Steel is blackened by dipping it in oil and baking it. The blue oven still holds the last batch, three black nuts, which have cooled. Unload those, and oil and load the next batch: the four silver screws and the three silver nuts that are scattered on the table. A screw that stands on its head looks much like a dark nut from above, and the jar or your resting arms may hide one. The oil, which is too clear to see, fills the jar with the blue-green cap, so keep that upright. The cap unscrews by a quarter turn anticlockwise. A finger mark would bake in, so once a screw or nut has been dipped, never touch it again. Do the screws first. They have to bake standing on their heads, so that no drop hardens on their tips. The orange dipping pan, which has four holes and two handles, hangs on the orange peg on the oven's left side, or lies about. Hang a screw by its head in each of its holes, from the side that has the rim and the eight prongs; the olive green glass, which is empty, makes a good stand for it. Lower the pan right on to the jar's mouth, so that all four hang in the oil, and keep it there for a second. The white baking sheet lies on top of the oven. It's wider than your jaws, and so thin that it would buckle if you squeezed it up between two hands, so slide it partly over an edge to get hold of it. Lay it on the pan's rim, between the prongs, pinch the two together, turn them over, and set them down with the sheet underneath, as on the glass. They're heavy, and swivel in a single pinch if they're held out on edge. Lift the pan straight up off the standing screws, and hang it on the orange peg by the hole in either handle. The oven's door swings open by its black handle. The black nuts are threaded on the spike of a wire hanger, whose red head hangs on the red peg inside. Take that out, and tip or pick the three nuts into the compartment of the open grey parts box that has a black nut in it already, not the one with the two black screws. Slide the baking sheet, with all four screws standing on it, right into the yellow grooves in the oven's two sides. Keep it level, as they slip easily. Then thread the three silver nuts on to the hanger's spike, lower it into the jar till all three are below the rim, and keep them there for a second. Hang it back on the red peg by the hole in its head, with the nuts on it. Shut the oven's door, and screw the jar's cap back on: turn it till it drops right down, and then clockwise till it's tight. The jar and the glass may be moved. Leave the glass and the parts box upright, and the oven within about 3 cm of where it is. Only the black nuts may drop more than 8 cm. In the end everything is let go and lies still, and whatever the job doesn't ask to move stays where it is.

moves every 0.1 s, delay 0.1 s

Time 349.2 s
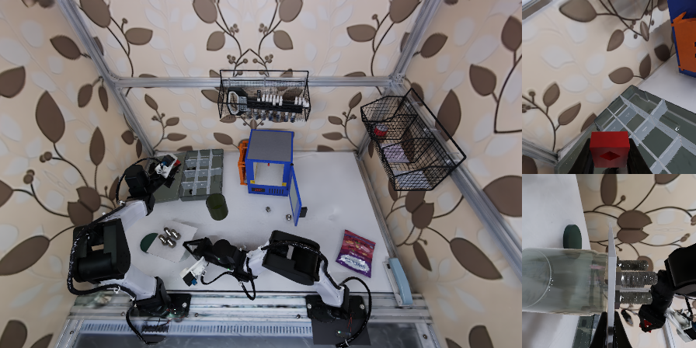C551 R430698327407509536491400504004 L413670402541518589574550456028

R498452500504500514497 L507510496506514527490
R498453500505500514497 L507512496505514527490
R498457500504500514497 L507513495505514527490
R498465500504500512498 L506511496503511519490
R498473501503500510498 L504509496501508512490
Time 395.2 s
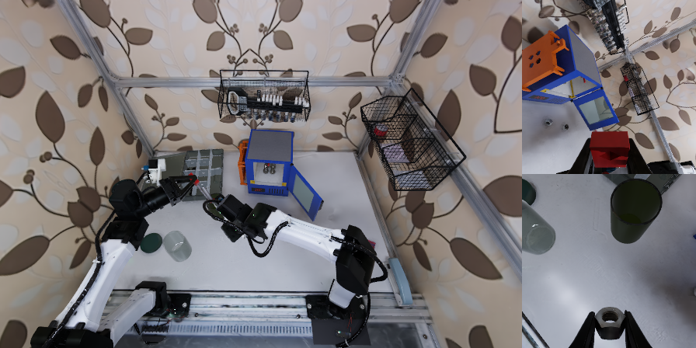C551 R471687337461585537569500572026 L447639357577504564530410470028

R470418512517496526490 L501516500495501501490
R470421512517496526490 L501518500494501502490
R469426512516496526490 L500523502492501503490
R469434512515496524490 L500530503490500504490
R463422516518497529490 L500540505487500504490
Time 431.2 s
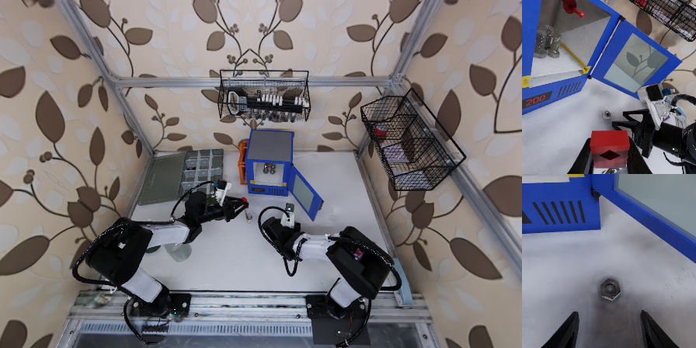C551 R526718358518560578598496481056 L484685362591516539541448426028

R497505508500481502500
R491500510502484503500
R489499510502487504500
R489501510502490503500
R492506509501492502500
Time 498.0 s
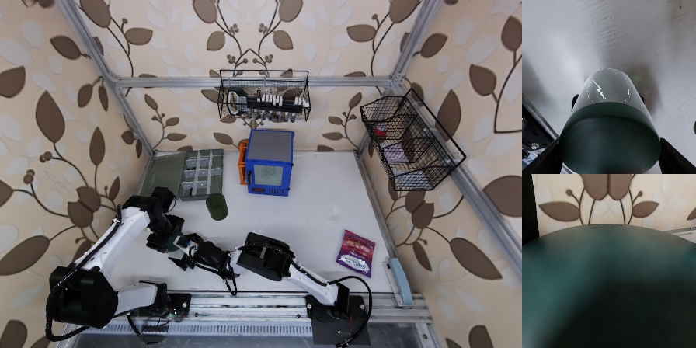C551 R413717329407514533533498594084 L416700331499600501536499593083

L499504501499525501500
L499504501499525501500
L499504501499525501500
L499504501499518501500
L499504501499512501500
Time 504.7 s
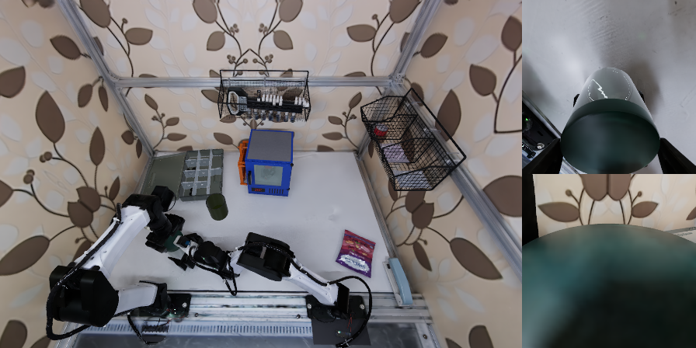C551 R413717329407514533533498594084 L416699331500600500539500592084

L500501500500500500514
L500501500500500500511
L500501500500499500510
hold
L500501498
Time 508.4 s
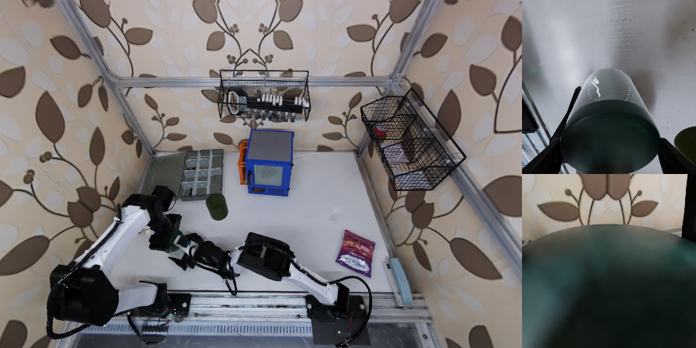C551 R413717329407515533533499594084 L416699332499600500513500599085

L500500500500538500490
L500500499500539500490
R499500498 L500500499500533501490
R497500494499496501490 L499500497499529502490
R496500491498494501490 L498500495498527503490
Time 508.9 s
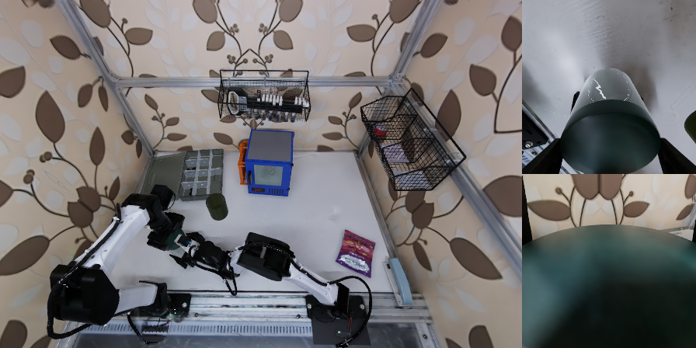C551 R414717332409515538538496592084 L416699333502600503532497595085

R496500490498494501490 L498500495498527503490
R496500491498494501490 L498500495498527503490
R496500491498494501490 L498500495498527503490
R496500492498494501490 L498500495498527503490
R496500491499494501490 L498500495498526502490
R496499491499494501490 L498500494498526502490
R496500491499494501490 L498500494499526502490
R497500492499494501490 L499500494498526502490
R497500492499494501490 L499500494498525502490
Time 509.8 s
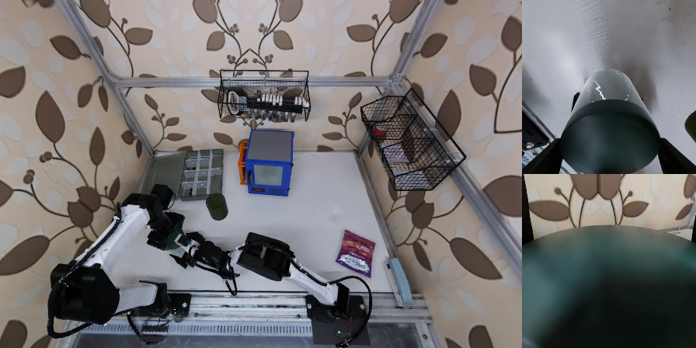C551 R414717332409515539539497592084 L416699334501600502533497594085

R496500491499494501490 L499500494498525502490
R496500491499494501490 L499500494498524501490
R496500491499494500490 L500500494498524501490
R496500491499494500490 L500500494498523501490
R496501491499494500490 L501501494498522501490
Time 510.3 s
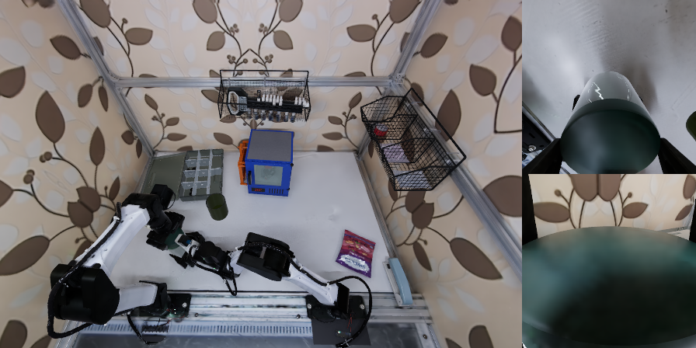C551 R414717332409514539539497592084 L416699334500600503536497593085

R497501491499494500490 L501501494498522500490
R497501492499494500490 L501501494498521500490
R497501491499494500490 L502501494498521500490
R497501491500494500490 L502501494497518500514
R496501491500494499490 L502501494497516500510
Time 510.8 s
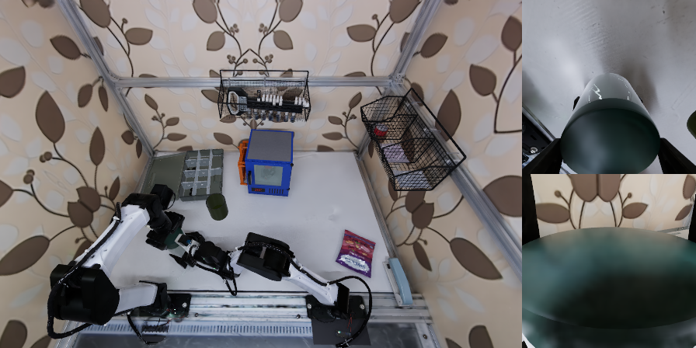C551 R414717332409514539539498592084 L415698334499600503538497593085

R497501491500494499490 L502501495497511499509
R503502507502505499490 L498499512504484498500
R506502517502511498490 L499498523509469496500
R506503520503513498490 L501499527511463496500
R506503520503513498490 L502496528511462495500
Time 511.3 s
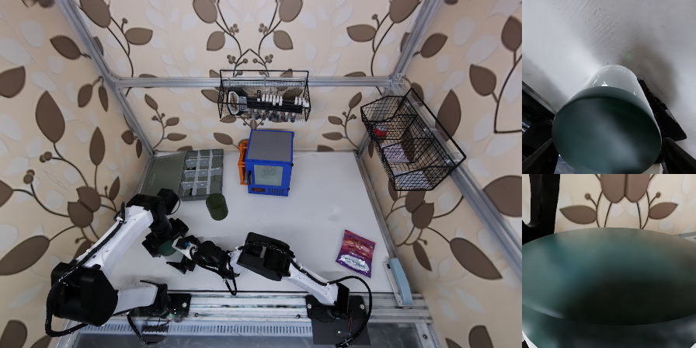C551 R412716325403513522522501597084 L416699326495600492563510577093

R506503519503513498490 L502493528511463495500
R506502519502513498490 L502485528511466495500
R506502517502511499490 L502476529512468495500
R505502514501509499490 L502470530512469495500
R504502511501507499490 L502469527511469495500
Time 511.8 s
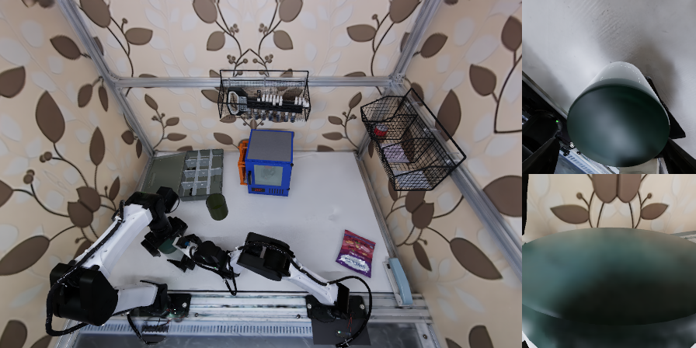C551 R412717328405513529529499596084 L416695327494600493559509580093

R503502507500505499490 L502475524510470495500
R502502504500503499490 L502481523510470495500
R501502501 L502489524510470495500
L502492526510470495500
L502494527511471495500
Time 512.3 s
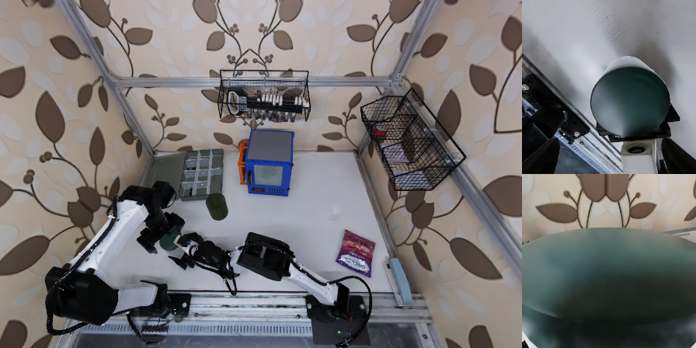C551 R413717330407514534534498594084 L416689326494599491558511581093

L503494529512471495500
L503494529513471494500
L503494529513471494500
L504495527512472495500
L505497523510476495500
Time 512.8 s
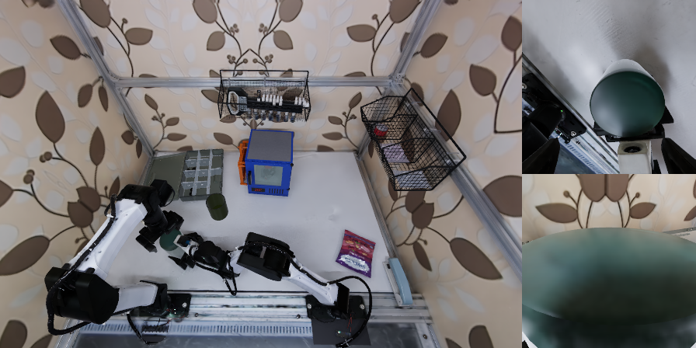C551 R413717330407514534534498594084 L415688329496600495552506585093

L506499517507479496500
L504500511505482497500
L503500507503485498500
L501500503502487499500
L500500501500489500500
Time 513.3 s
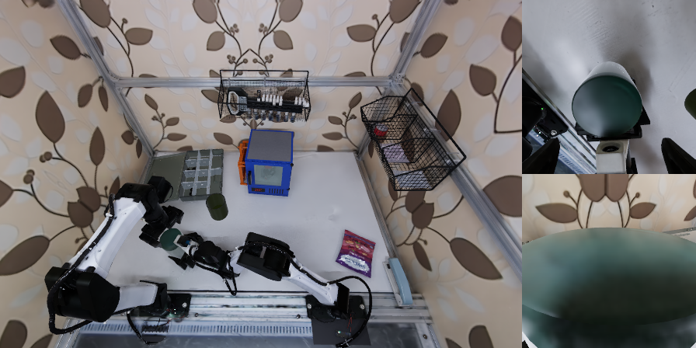C551 R413717330407514534534498594084 L417688333500600500543500590093

L499500499500491501500
L499500499499494501500
L499500499499497501500
hold
L499500498
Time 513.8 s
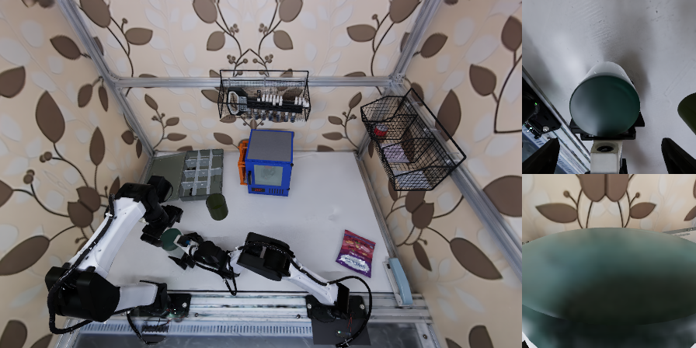C551 R413717330407514534534498594084 L417688333500600501536500593093

hold
R500501500500499500514
R500501500500499500511
R500501499500499500510
hold
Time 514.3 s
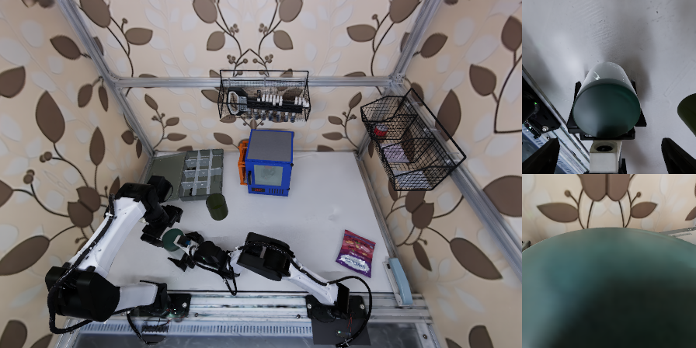C551 R413717330407514533533498594093 L417688333500600500535500594093

hold
hold
R501499501
R501499500
R505499498
R509498497
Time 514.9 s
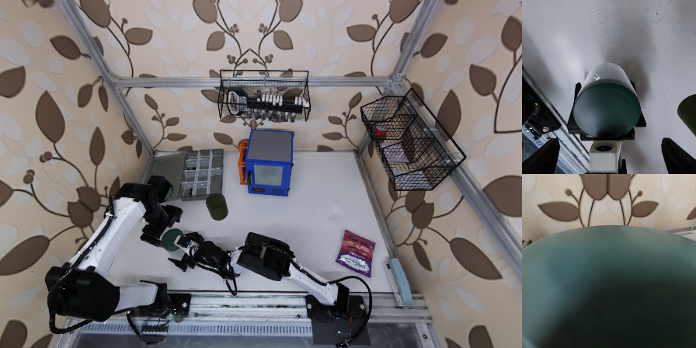C551 R413718329407515533533498594094 L416688333499600501536500593093

R514494496
R516486496501501503500
R520486494
R519485494
R515484496501501503500
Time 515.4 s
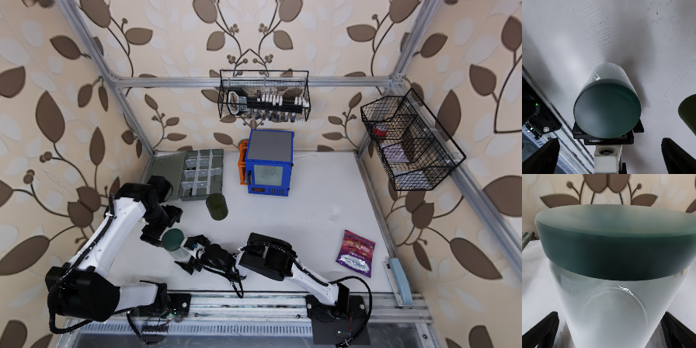C551 R420720327407517533533499594094 L416688333499600500536500593093

R512483498501501504500
R510483499502501504500
R509482499502501504500
R508482499502501504500
R508482499501501504500
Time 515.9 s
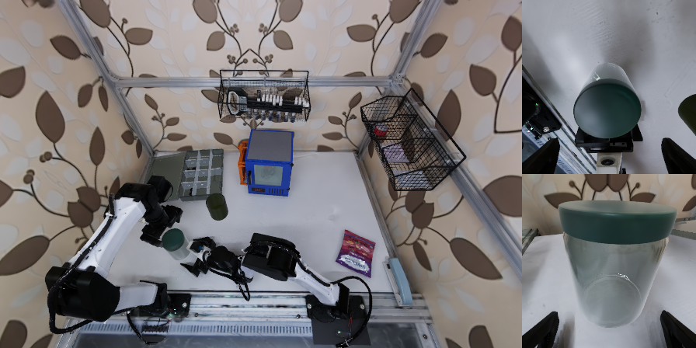C551 R426720325407518533533499594094 L416688333499600500536500593093

R507481499501501504500
R507481499502501504500
R504481501502501504500
R501480502502501505500
R499480502502501505500
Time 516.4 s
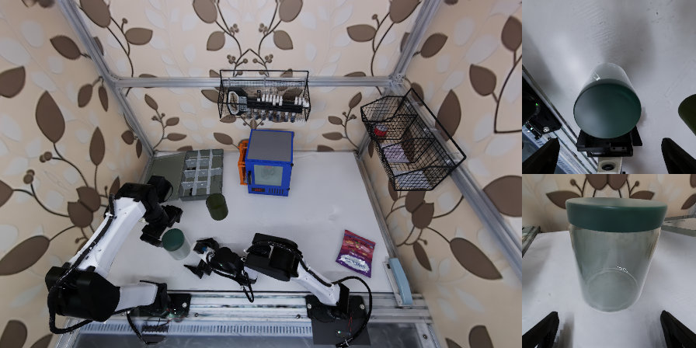C551 R429720324407519533533499594094 L416688333499600500536500593093

R498480502502501505500
R498480502502501505500
R498480502502501505500
R499482502502501505500
R499486502501501504500
R500494502
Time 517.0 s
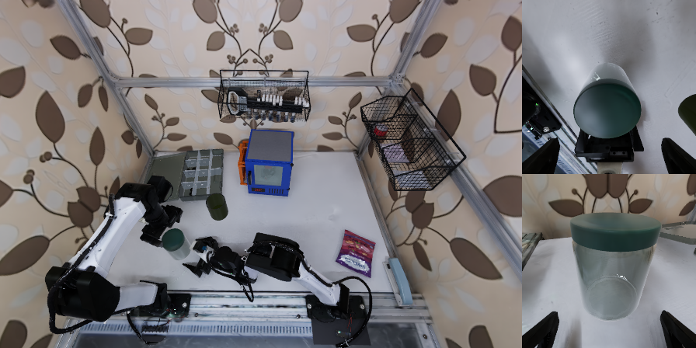C551 R429716324407515533533499594094 L416688333499600500536500593093

hold
R501501501
hold
hold
hold
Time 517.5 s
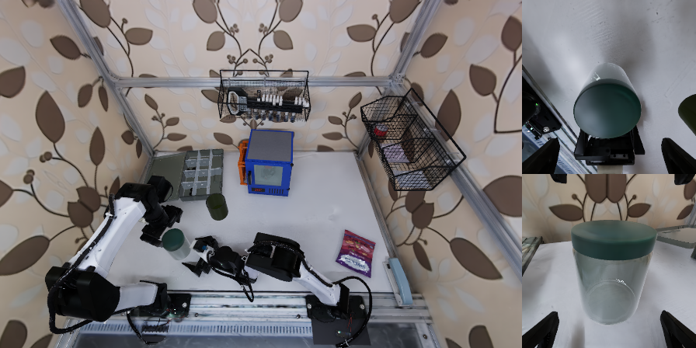C551 R429715325407514533534499594094 L416688333499600500536500593093

hold
hold
hold
hold
hold
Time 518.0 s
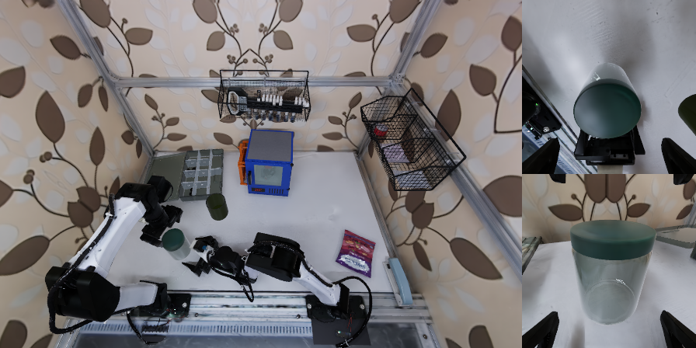C551 R429715325407514534534499594094 L416688333499600500536500593093

hold
hold
hold
hold
hold
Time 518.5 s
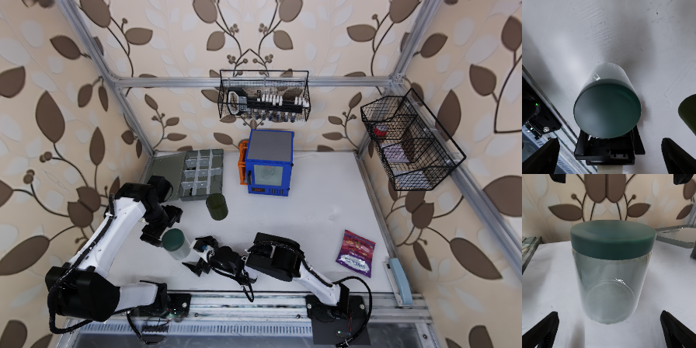C551 R429715325407514534534499594094 L416688333499600500536500593093

hold
hold
hold
hold
hold
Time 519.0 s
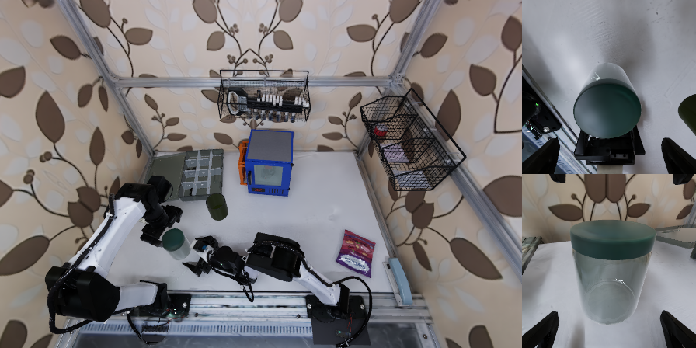C551 R429715325407514534534499594094 L416688333499600500536500593093

done
